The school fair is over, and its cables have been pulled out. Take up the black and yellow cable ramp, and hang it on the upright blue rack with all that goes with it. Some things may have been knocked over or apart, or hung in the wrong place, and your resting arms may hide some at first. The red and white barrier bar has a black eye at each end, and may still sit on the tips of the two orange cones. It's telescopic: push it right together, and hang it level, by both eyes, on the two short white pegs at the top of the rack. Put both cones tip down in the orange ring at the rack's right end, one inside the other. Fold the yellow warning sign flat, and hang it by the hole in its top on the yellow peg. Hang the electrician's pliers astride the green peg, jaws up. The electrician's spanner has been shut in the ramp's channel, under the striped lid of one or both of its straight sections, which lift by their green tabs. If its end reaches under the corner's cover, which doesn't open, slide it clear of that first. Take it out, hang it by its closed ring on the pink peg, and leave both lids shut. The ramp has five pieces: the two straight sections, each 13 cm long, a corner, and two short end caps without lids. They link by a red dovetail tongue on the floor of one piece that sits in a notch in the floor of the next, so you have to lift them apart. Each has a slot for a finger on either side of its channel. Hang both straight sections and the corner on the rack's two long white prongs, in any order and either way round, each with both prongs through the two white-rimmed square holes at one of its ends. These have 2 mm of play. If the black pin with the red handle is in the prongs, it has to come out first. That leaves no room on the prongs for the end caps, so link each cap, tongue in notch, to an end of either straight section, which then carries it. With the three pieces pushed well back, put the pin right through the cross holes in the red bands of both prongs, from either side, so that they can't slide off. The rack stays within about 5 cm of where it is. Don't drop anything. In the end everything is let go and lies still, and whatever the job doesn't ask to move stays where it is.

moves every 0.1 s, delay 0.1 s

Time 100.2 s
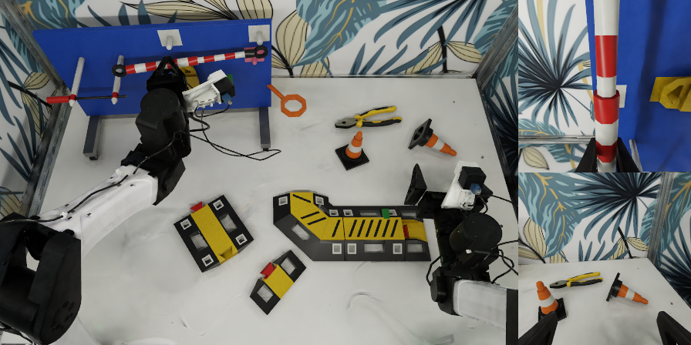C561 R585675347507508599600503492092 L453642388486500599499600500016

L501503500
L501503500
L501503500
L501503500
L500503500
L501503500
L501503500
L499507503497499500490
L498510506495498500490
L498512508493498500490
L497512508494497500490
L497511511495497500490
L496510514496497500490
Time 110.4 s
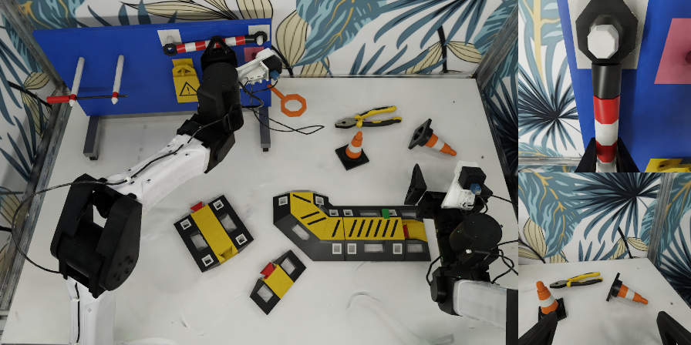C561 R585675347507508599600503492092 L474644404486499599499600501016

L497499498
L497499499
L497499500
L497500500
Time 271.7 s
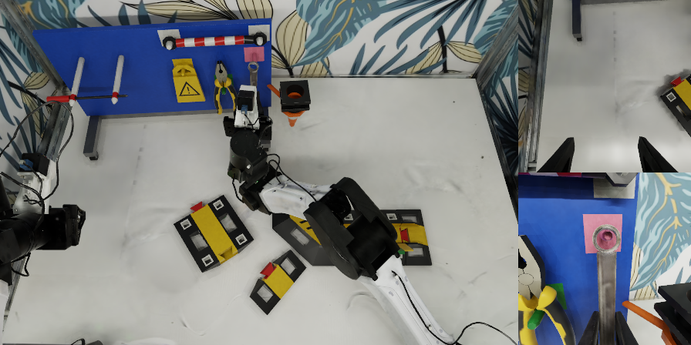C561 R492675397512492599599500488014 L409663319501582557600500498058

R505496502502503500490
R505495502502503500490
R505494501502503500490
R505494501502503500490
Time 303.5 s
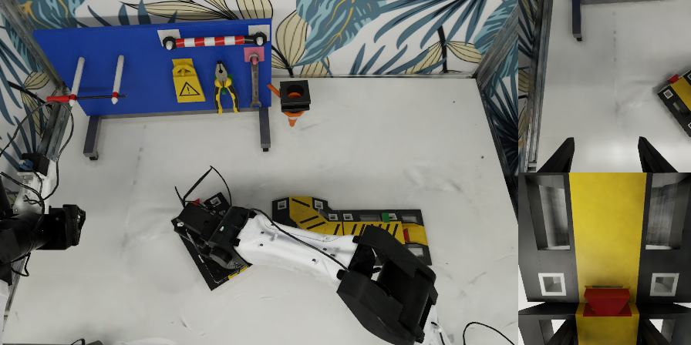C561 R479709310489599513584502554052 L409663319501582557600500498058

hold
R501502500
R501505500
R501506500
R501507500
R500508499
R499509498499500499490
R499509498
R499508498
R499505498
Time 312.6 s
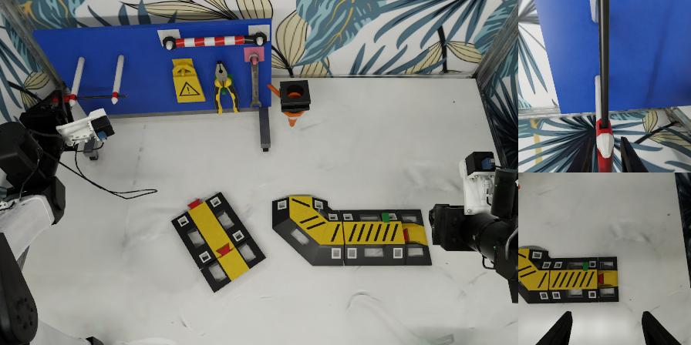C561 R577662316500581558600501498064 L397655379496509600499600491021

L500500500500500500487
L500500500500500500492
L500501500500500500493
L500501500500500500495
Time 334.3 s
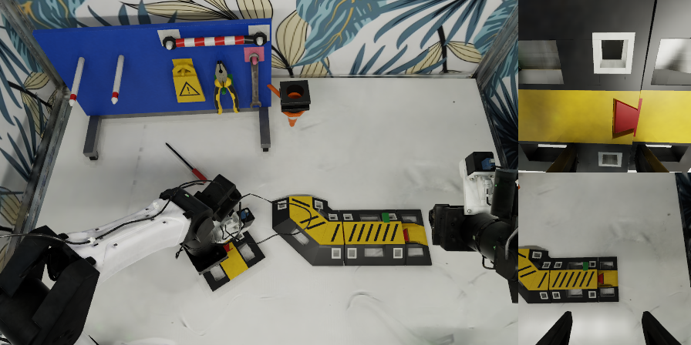C561 R577662316500581558600501498064 L466710314499600503554503416048

L501501498496499497490
L501501498496499497490
L501501498496499497490
L501501498496499497490
L501501498496499497490
L501501498497499497490
L501501498497499497490
L501501498497499497490
L501501498497499497490
L501501498497499497490
L501501498497499497490
L495494490493499500490
L489487481489499503490
L493470493495502501490
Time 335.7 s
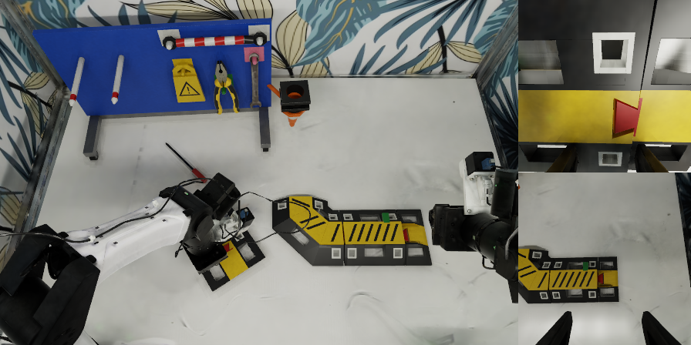C561 R577662316500581558600501498064 L466710314499600501553502415048

L496455506502506500490
L493441527519510496490
L491430548536513490490
L480426553546515487490
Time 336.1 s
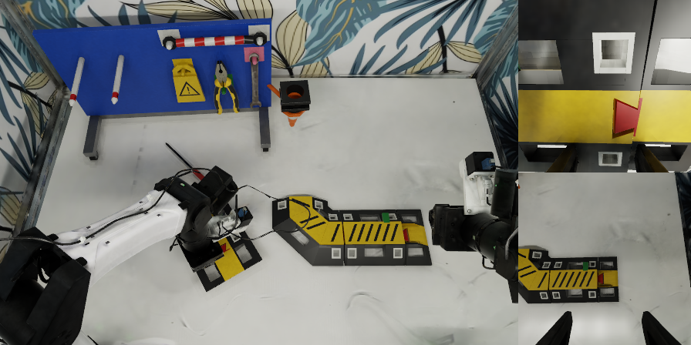C561 R577662316500581558600501498064 L464701315501600504547503412048

L471430552550516488490
L466436549551516490490
L467435550553517492490
L463429555557514496490
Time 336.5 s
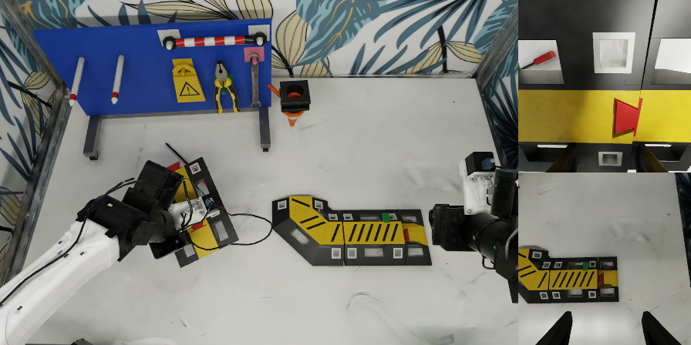C561 R577662316500581558600501498064 L450688324515590541539533414048

L460421559561512499490
L457420558563507506490
L454419556563504511490
L459418550563501517490
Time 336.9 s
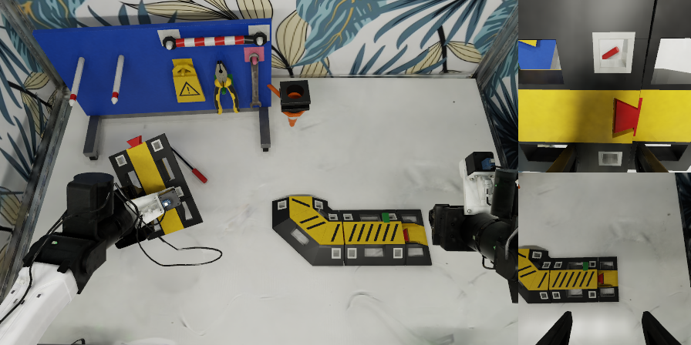C561 R577662316500581558600501498064 L434681336515566573534566433048

L461413547563499521490
L466418540560499522490
L467423535557498522490
L469433529550497520490
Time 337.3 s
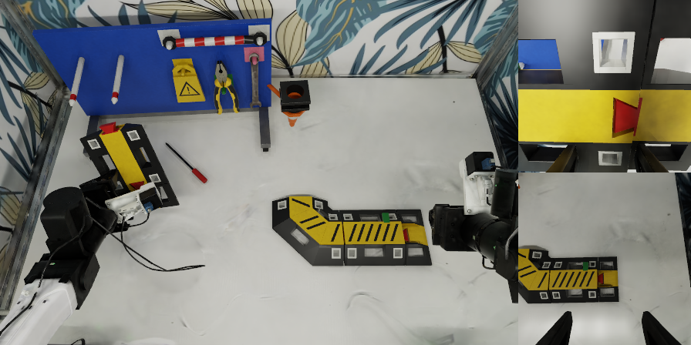C561 R577662316500581558600501498064 L422679345505539592521590461048

L473437524546497519490
L477435521544498517490
L479433518542498516490
L480443517536498514490
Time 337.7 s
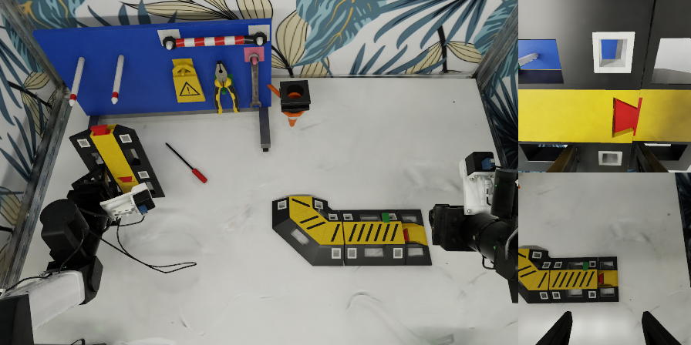C561 R577662316500581558600501498064 L414682351499522597509597478048

L480455517530498511490
L484460516525498509490
L487459516523499507490
L490450518524500506490
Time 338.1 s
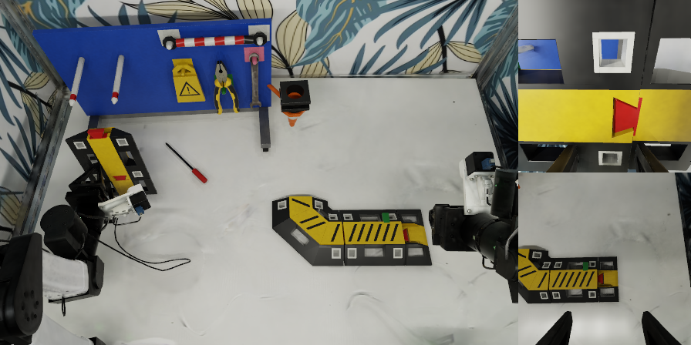C561 R577662316500581558600501498064 L409688354496518598503598482048

L490447520524500505490
L490451520522499504490
L490456520520499504490
L489460521518499504490
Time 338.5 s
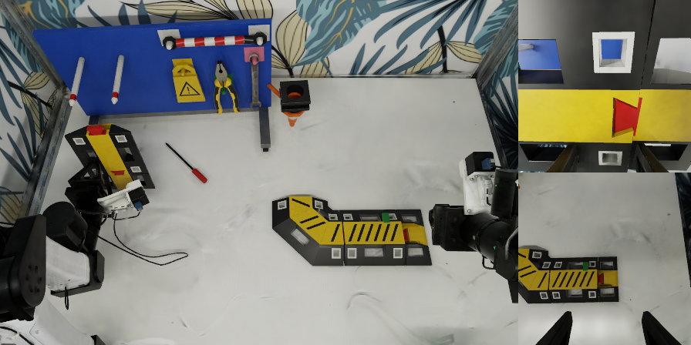C561 R577662316500581558600501498064 L408688358497513599502599487048

L488462522517499503490
L490459517517499503490
L492456512517499503490
L494454508518499503490
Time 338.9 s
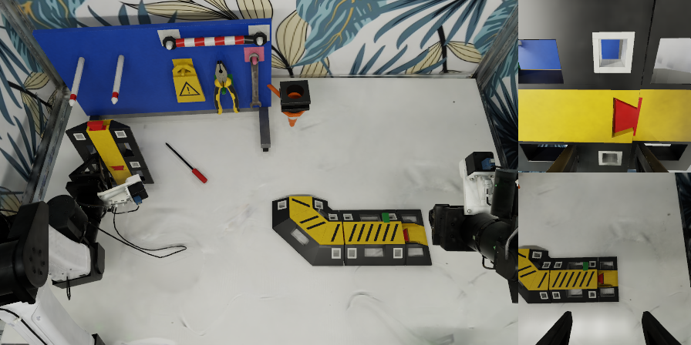C561 R577662316500581558600501498064 L406690362496514599502599486048

L495454508518499503490
L495454508518499503490
L494454508517499503490
L495457507516499503490
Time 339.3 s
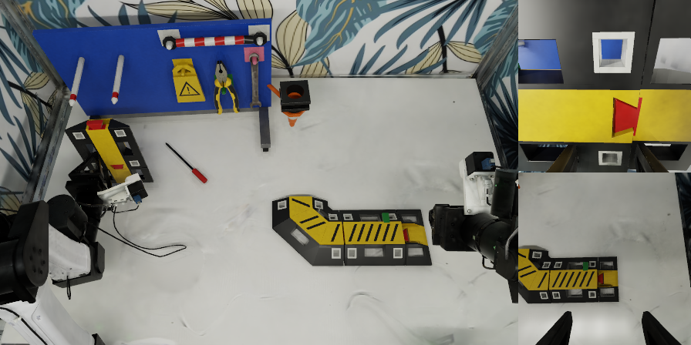C561 R577662316500581558600501498064 L406688363496510599501599490048

L496465503513499502490
L499472501510500502490
L500479500508500501490
L500487500505500500490
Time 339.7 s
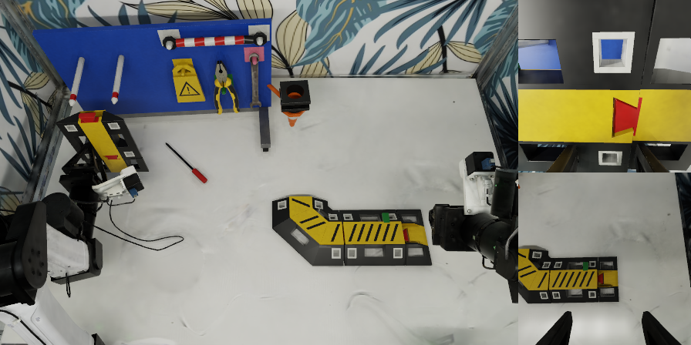C561 R577662316500581558600501498064 L405681364495501600499600499048

L500494500
L500496500
L500497500
L500497500
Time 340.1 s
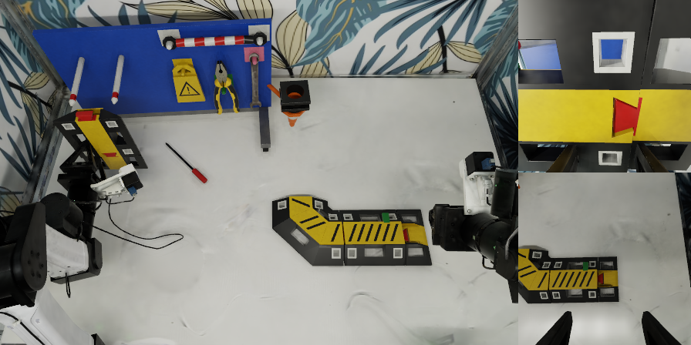C561 R577662316500581558600501498064 L405680364495500600500600500048

L500497500
L500497500
L500497500
L500497500
L500497500
L500497500
L500497500
L500497504
L500498507500499501490
L500499507
L500503507
L500507507
L500509507497500500490
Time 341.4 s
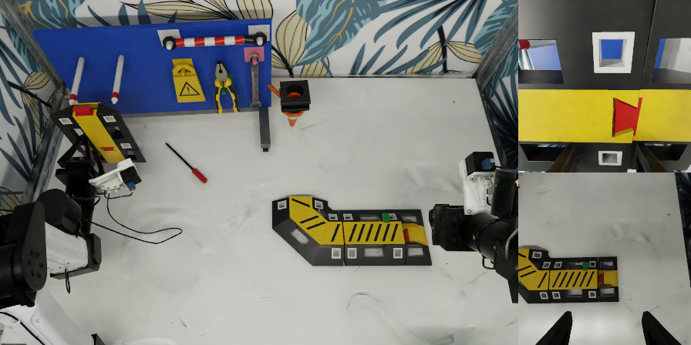C561 R577662316500581558600501498064 L404676366496495600499600505048

L501511508496500499490
L501513508496500499490
L502515508495500499490
L502518506494500499490
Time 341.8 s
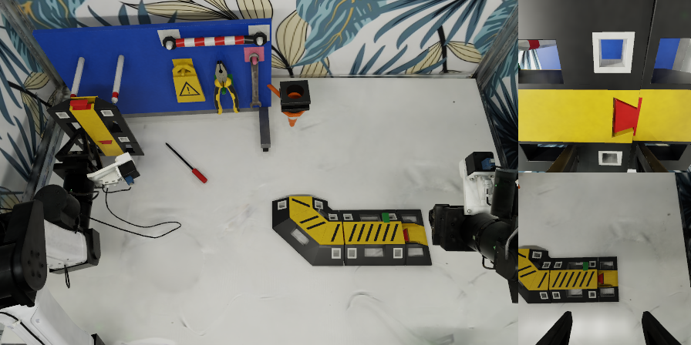C561 R577662316500581558600501498064 L404673368496492600498600508048

L502521504493500499490
L501522503493499499490
L501522503493499499490
L501522503493499499490
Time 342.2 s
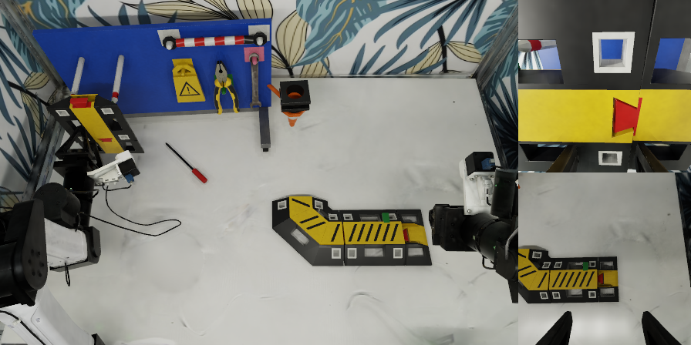C561 R577662316500581558600501498064 L404673369496492600498600508048

L501521502493499499490
L500519502493499499490
L499514501495499499490
L499512501495499499490
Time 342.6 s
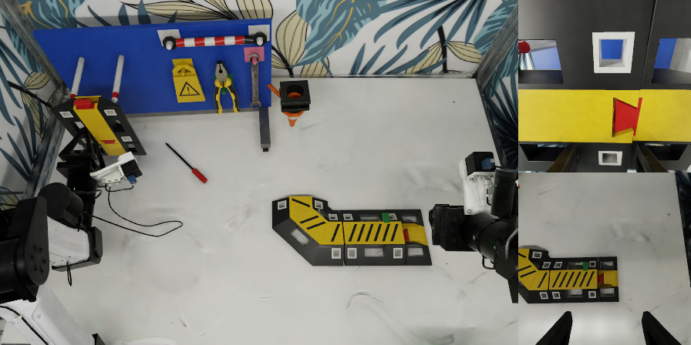C561 R577662316500581558600501498064 L405675369496493600498600506048

L499511500495500499490
L499511500495500499490
L499511500495500499490
L500510501495500499490
L500510501495500499490
L500510501496500499490
L499508500497500500490
hold
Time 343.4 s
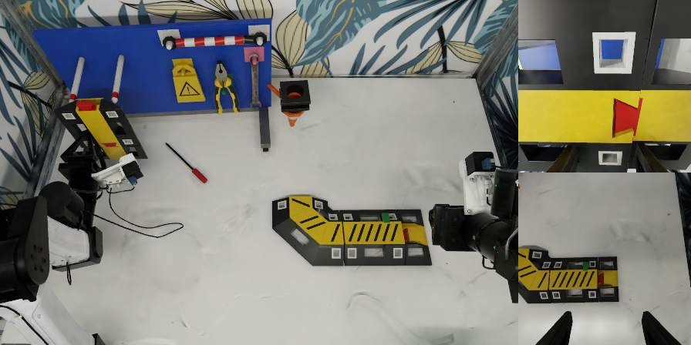C561 R577662316500581558600501498064 L404680369495501600500600499048

L501492500503500501490
L502490500504501501490
L502490500504501501490
L500490499504500501490
L501490500504500501490
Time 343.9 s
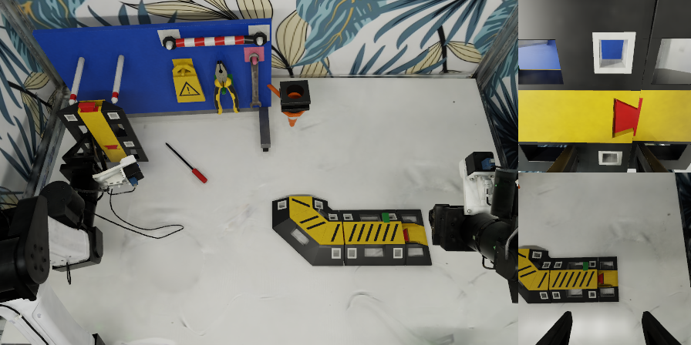C561 R577662316500581558600501498064 L404681369495501600500600499048

L501491500504501501490
L501493499
L501496499
hold
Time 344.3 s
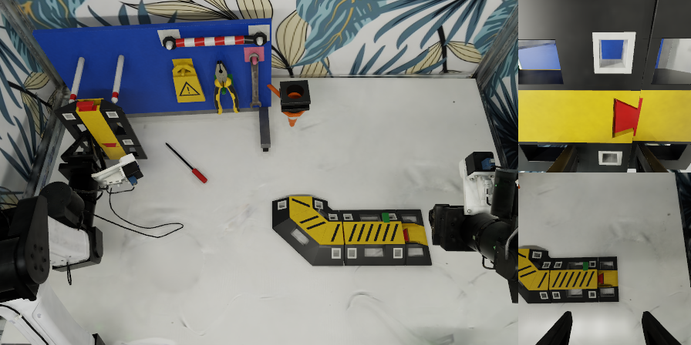C561 R577662316500581558600501498064 L404678369495497600499600502048

hold
hold
L500502500
L500502500
hold
L501502500
L501502500
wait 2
L500503501498499499490
L499504503
L498504504498498499490
L497503505
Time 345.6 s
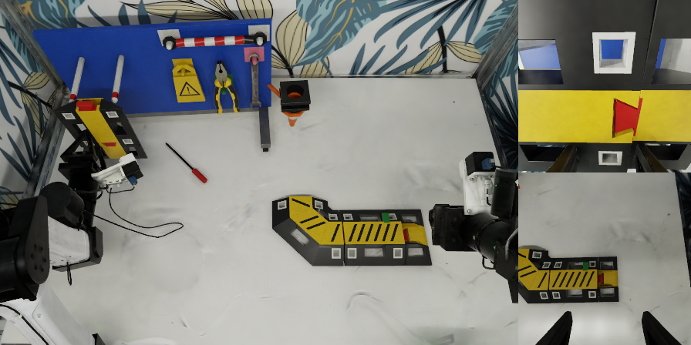C561 R577662316500581558600501498064 L404678369496497600499600503048

L498502507
L497502508
L496504508
L495506507497498499490
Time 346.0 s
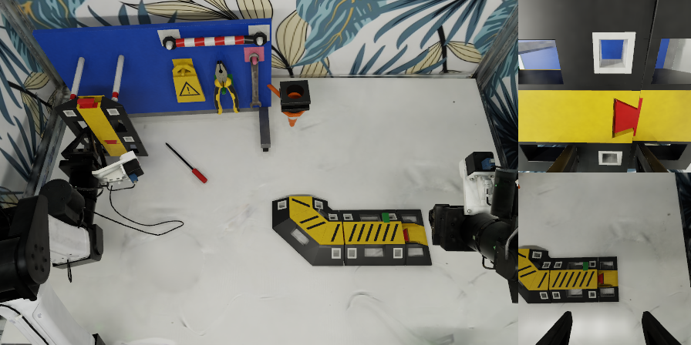C561 R577662316500581558600501498064 L405677371496497600499600503048

L495507509497497499490
L496506510498497499490
L496506511498497499490
L496505512
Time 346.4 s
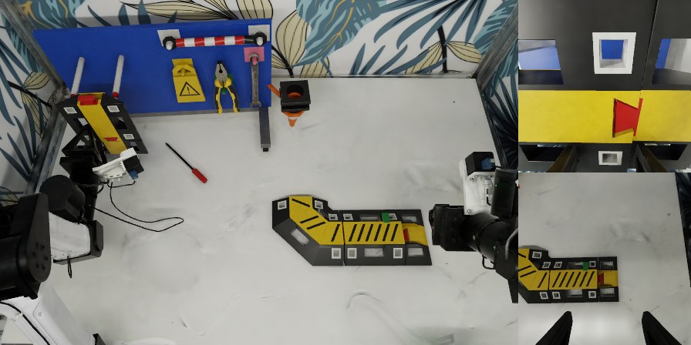C561 R577662316500581558600501498064 L404678373495498600499600502048

L497504509
L497502509
L497501509500499500490
L497501509
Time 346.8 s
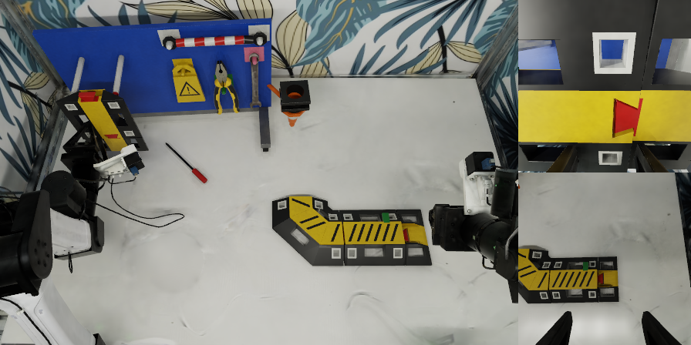C561 R577662316500581558600501498064 L404678375495498600499600502048

L498501507
L498501504
L498501503
L498501503
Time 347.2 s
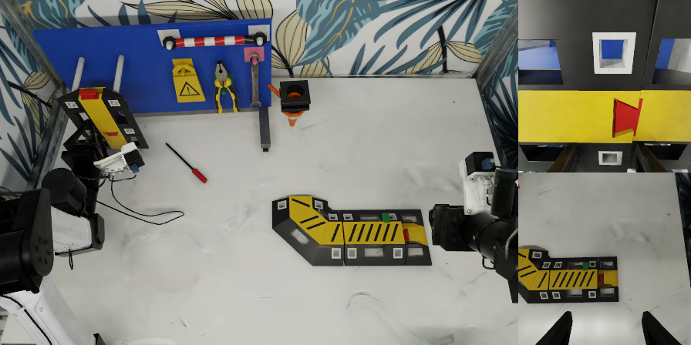C561 R577662316500581558600501498064 L404678376495498600499600502048

L498501503
L498501502
L498501501
L498501501
L498501501
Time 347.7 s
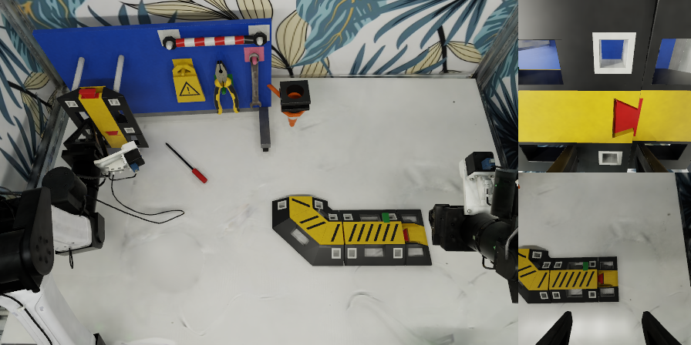C561 R577662316500581558600501498064 L404678377495498600499600502048

hold
hold
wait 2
L500503506498500500490
L499505512497499499490
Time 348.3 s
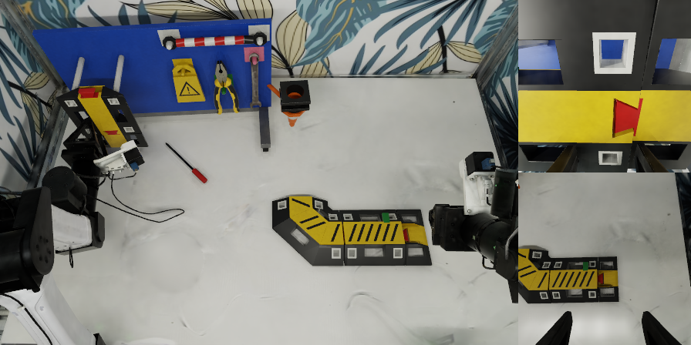C561 R577662316500581558600501498064 L404678377494498600499600502048

L498505517
L498505519
L498504519
L498504518
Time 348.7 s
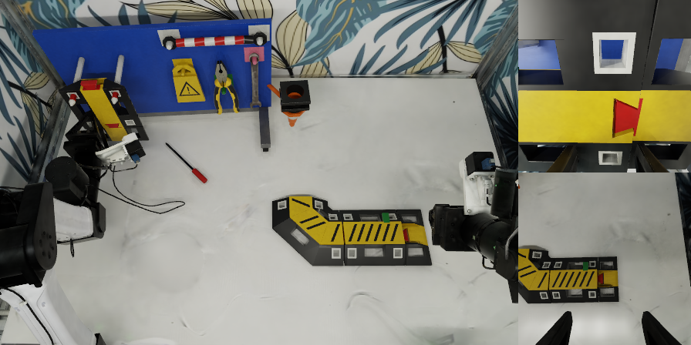C561 R577662316500581558600501498064 L403678384494499600499600501048

L498504518
L498504518
L499504518
L499504518
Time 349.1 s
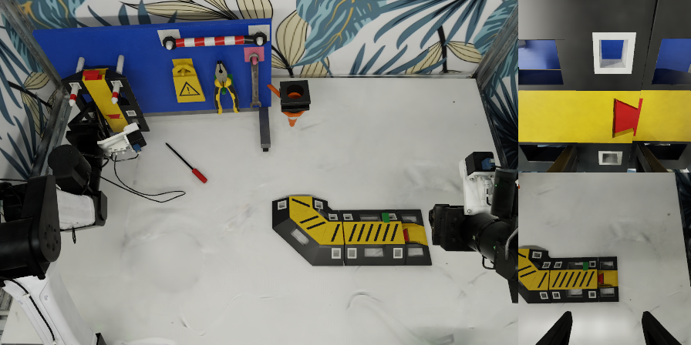C561 R577662316500581558600501498064 L403678390494499600498600501048

L499504517
L499504515
L499504513
L499503510
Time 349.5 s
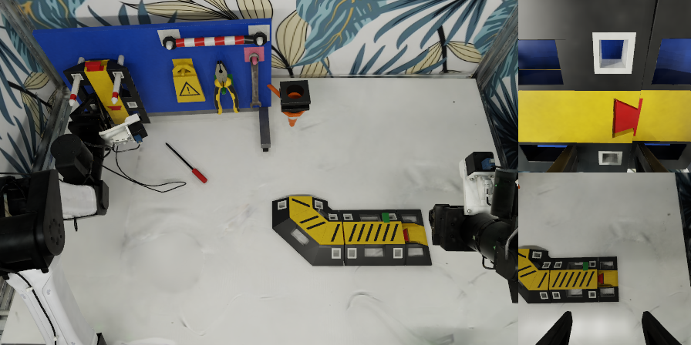C561 R577662316500581558600501498064 L403678395493499600498600501048

L500502509500500499490
L500501508
L500500509
L500499507501501499490
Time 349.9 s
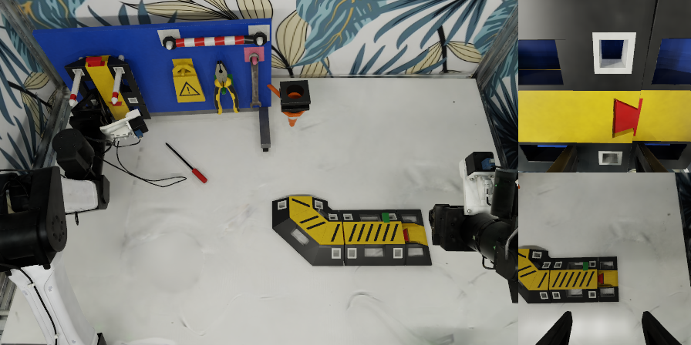C561 R577662316500581558600501498064 L403678398493499600498600501048

L500499505
L501500502
L502500501
L502499501
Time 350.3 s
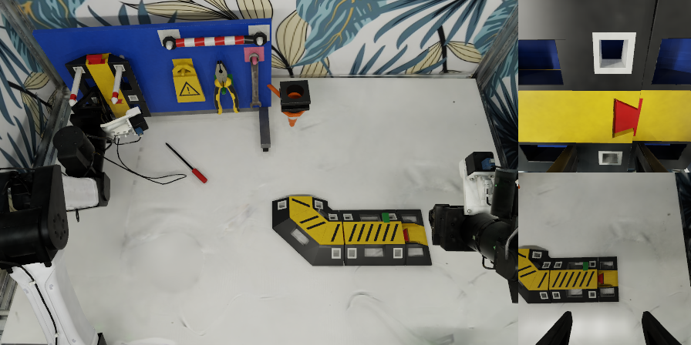C561 R577662316500581558600501498064 L403678399493498600498600502048

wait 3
L501499500500500499517
L501499500500500499517
L500499500500500500513
L500502499
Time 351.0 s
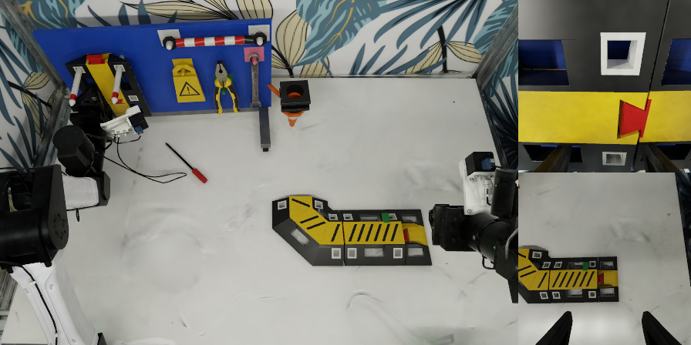C561 R577662316500581558600501498064 L403678399493498600500600502063

hold
L500502499
hold
hold
L500502499
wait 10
R492507501497482493500 L500499492500500500500
R484514503494464486500 L500497485502500500500
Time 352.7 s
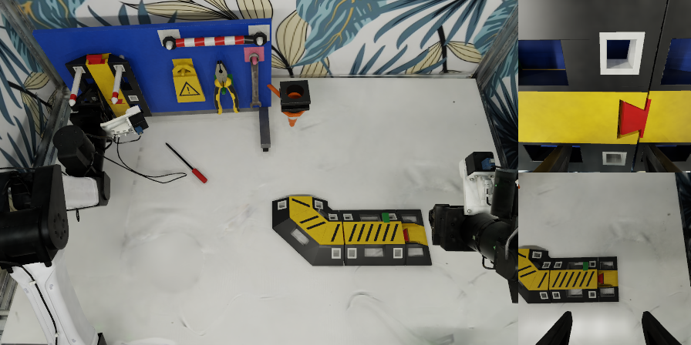C561 R577663316500582558600500500064 L403678399493498600499600502063

R480523505490454483500 L501490478504500500500
R477528505488451483500 L501478476508500501500
R478528504487452483500 L502479465508501501500
R478526504487452483500 L503482454507501501500
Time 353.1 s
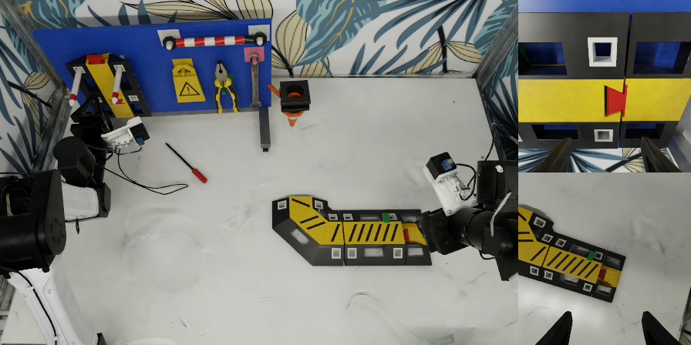C561 R572672319492590543589488543064 L404679391493499600499600501063

R479522505488453484500 L504518443491500489500
R480522506487453485500 L505549439477500477500
R482524504486453485500 L512546442470498465500
R483525503486453484500 L517536446466497457500
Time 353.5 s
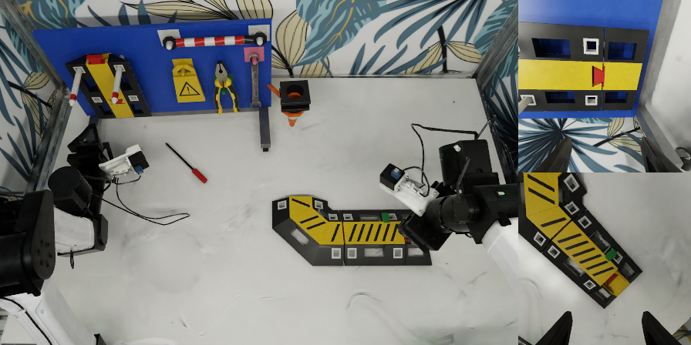C561 R565680322489596525558486580064 L406688371494516598513598485063

R484525502486454484500 L521516450468493454500
R484524502486455484500 L524509451468490453500
R482525511490463488500 L524515449464487453500
R479526519495472491500 L525522447461485454500
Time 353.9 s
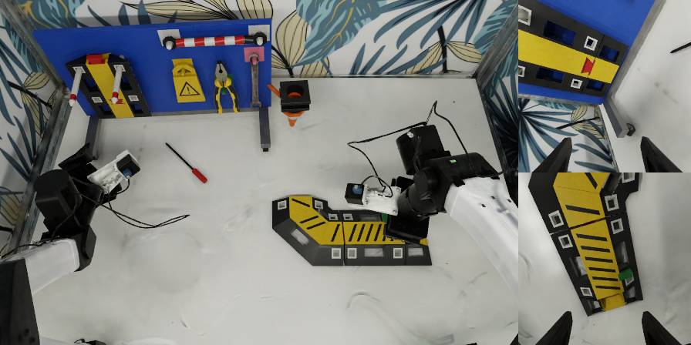C561 R558689325495600509517492598064 L411681357498538592550580468063

R488530507494482494500 L523516448461481456500
R497533494492490495500 L523509448462478458500
R503523490493495497500 L522505448462474460500
R505516488494497497500 L520503446462472463500
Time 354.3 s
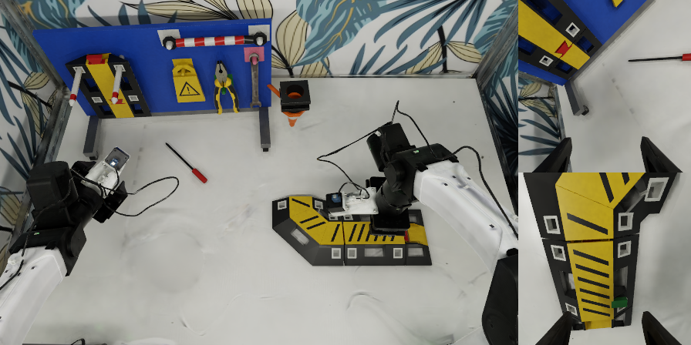C561 R555697328499600504503496600064 L419678346504563578581544460063

R503509491496498498500 L520499449463471468500
R503507492496498498500 L519495452465470472500
R503506491496499499500 L518488469475478480500
R503506491495499499500 L515484484484485487500
